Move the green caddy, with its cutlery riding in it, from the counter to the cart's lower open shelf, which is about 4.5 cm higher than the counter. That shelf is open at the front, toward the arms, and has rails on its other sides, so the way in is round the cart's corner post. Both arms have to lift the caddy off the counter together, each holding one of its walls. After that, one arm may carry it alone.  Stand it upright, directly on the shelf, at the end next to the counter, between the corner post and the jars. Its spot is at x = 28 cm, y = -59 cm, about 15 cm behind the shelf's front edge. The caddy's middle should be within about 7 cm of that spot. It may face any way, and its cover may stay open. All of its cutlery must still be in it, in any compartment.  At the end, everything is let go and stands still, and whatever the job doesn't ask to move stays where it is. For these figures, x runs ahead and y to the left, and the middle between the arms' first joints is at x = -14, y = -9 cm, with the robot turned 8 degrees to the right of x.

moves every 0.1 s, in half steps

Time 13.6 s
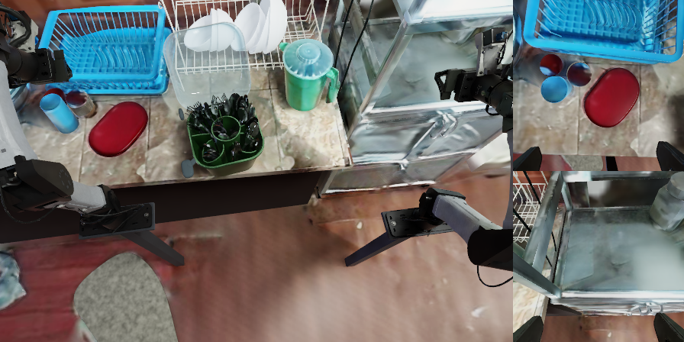C566 R617659380489557581599502512092 L378657380493588547599500514092

R471502490500488496460 L525504486498500498460
R442504480499476492460 L550508472496498496460
R444502480499476492460 L548506472498498496460
R442500474501476490474 L550498466502494498475
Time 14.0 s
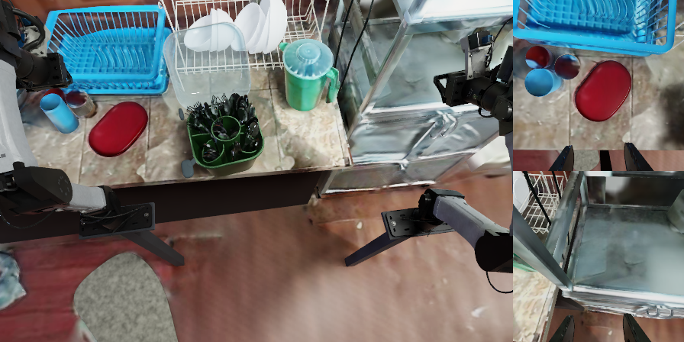C566 R609660378481559579597501523036 L385659378496590544599498513036

R436502473501472490486 L555500462500492498487
R446500476501478490500 L546502467500494498500
R446502476501476490500 L540502467500490496500
R438504473501474488500 L542504467500490496500
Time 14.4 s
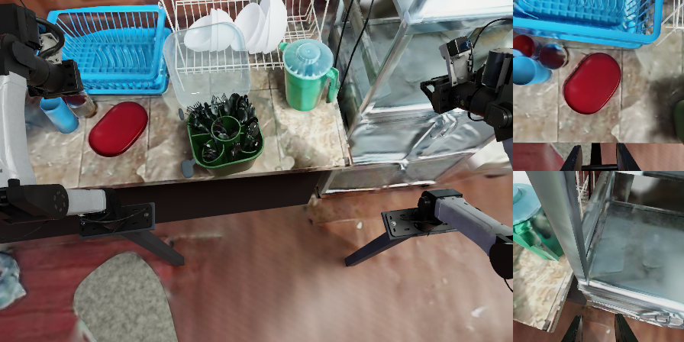C566 R600661375473560575593497536028 L393660374497590543599497513029

R438504473501474490500 L544504469500492496500
R438504473501474490500 L544504469500490498500
R436506471501474488500 L546506467500490498500
R444506474501478490500 L538506469500490498500
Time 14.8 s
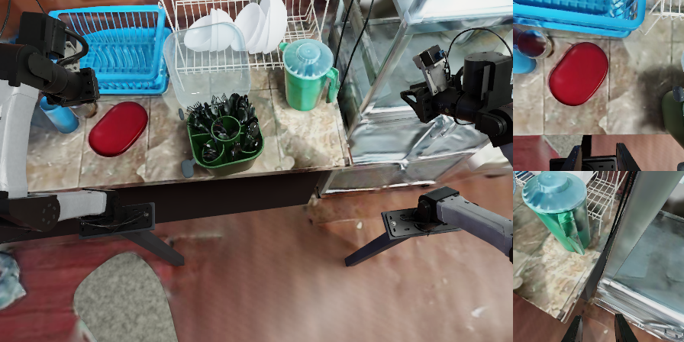C566 R587662370462562569584493553028 L402662369499591541599496512029

R442508476501480490500 L534506471500488496500
R438510477499478490500 L536508471500488496500
R438510479499478490500 L536508473500490496500
R436510481499478490500 L536508471500488496500
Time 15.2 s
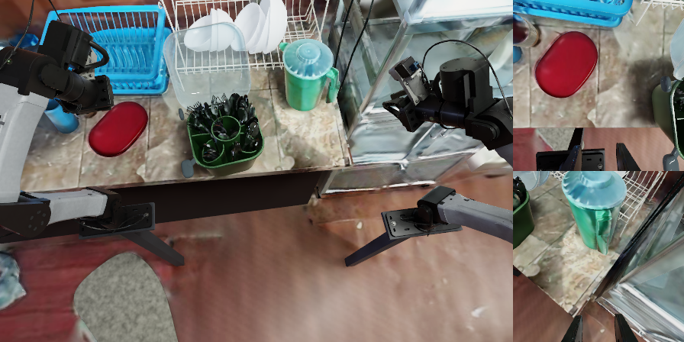C566 R575664364454565560572488568028 L411664365501592538599494514029

R430506477501478492500 L538510471500488496500
R436500481502480494500 L532508476500488496500
R435494483504480496500 L530508478500488496500
R429490483504478498500 L532510478500488496500
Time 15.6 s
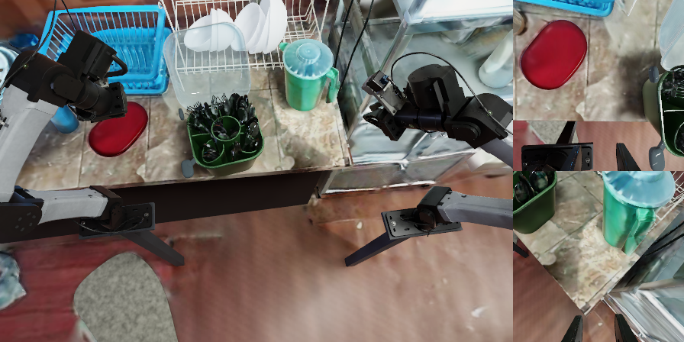C566 R564670359451571550560485579028 L419666361502593537598492515029

R424484482506476500500 L532512478500490498500
R422482480506474500500 L533514480500488498500
R418482478506472500500 L533516482498488498500
R418482478506472500500 L533516484498488498500
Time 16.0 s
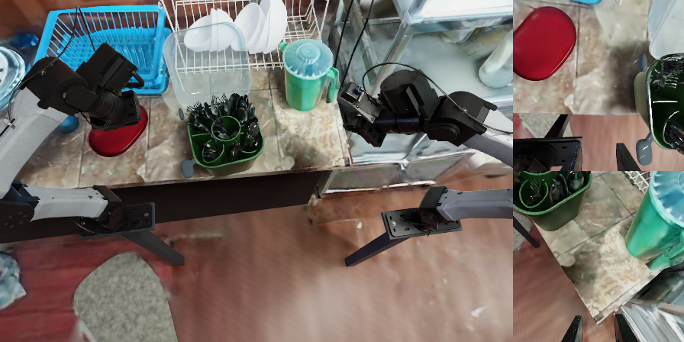C566 R553672355447574543548484586028 L425668357503593536598490517029

R416486476506472498500 L533518486498490498500
R414486474506470498500 L535518485498490496500
R418486478506472500500 L535516487500490496500
R418486476504470500500 L537516489500492496500
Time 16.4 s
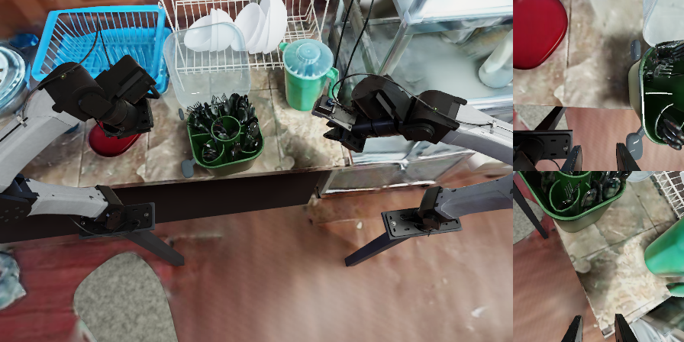C566 R539675351446577533532482593028 L432672353504594533598489519029

R414486472504468500500 L537518491500492496500
R407488469502466500500 L537518491500492496500
R405492467502466500500 L539520491500492496500
R405492465502466502500 L539520491500492496500
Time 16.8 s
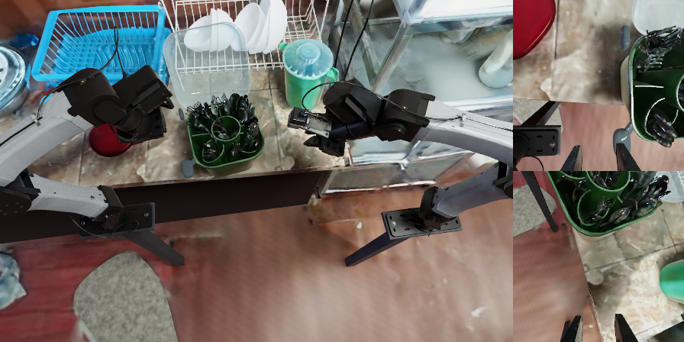C566 R528677347446580526518481597028 L438675351505595531597488521029

R409492465500466502500 L537518491500494496500
R409492465500466502500 L535518491500494496500
R407494463500464502500 L533520491500494496500
R413496462500466500500 L531520492500494496500
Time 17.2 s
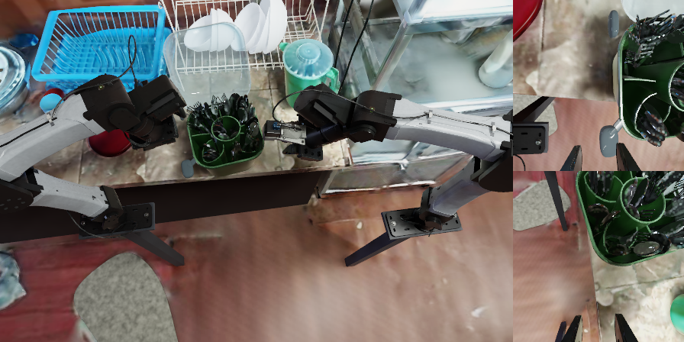C566 R513680342445582515500482598028 L445679349507595530596486523029

R434494469498472500500 L524514494
R444492472498476502500 L522512494
R448490474498478502500 L520510497500498498500
R450490474498480502500 L520512497
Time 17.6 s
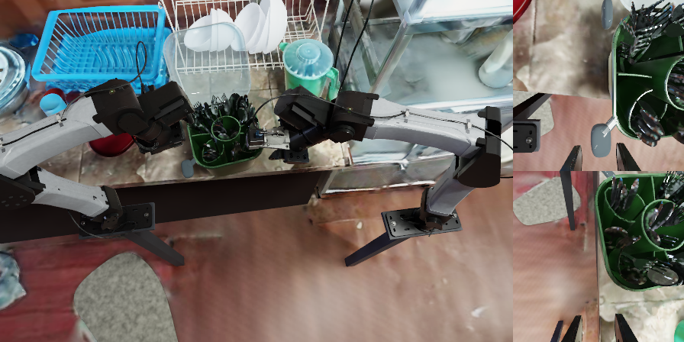C566 R506682339446584509489483598028 L448681348507595529596485525029

R456494475498482502500 L518510499500498498500
R462492479498484502500 L516508497
R466490480498486504500 L512508497
R468488480498488504500 L512508497
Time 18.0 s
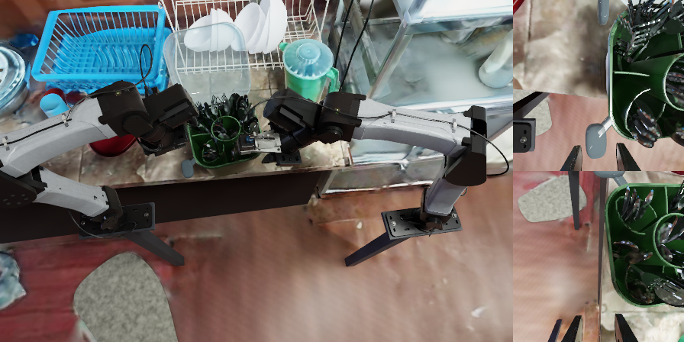C566 R501683338447585506484483597028 L449682347507595529595485526029

R470490480498488504500 L512508497
R471490482498488504500 L512506497500500498500
R471490482498488502500 L512506497
R477488486498490502500 L510504499
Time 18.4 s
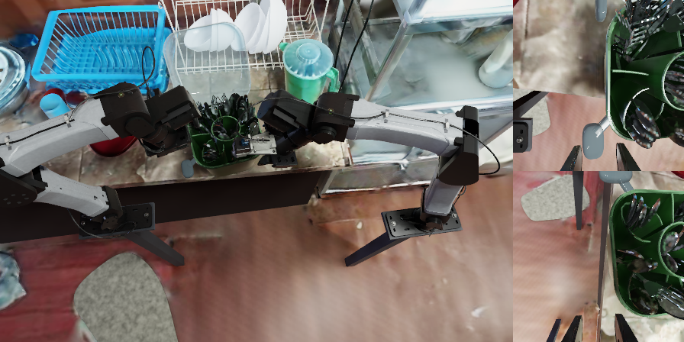C566 R499684337448585504481484597028 L450683347508595529595484526029

R481486485498492504500 L508504499
R485486487498494506500 L506502500
R485486487498494506500 L506502500
R485486487498494506500 L506502500
R485486489500494506500 L506502500
R485486489500494506500 L506502500
R485486489498496506500 L506502500
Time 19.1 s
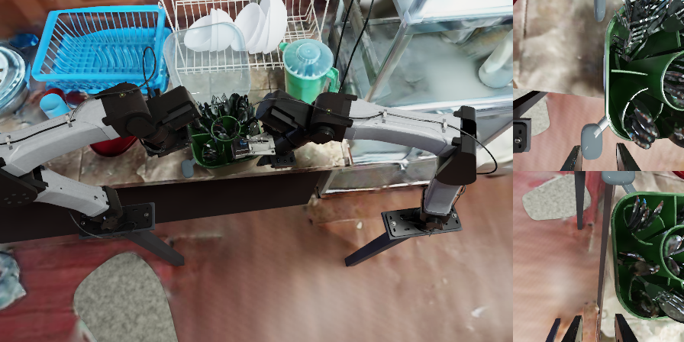C566 R499684336448585503479484597028 L451683347508595529595484527029

R485486489498496506500 L504502498
R487486489498496506500
R487486489498496506500
R487486489498496506500
R487486489498496506500
R460500495498496506500 L511522511
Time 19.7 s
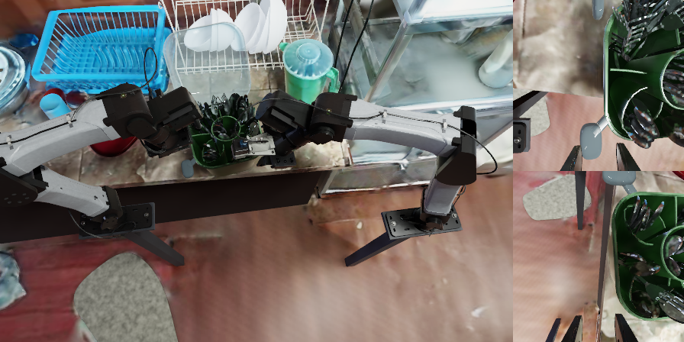C566 R498683336447585503479484596028 L452683347509595529595483526029

R436516501 L522544522
R424530508500500502500 L522556524
R431548511 L510556521498504504500
R433548515 L502552522
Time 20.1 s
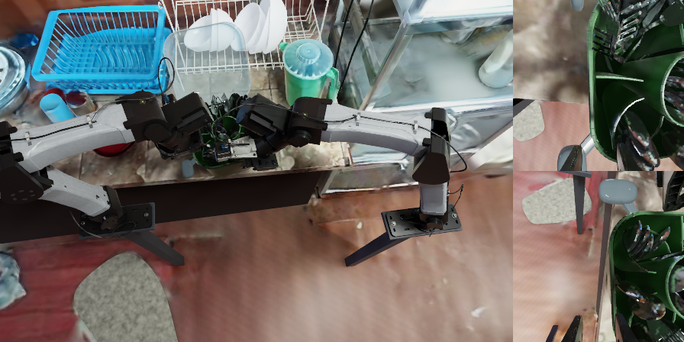C566 R487690337447585502478484596028 L457693350510595529595482525029

R453530514 L495534516
R466530523 L493534515
R470530530 L497534516
R476524530 L495528514
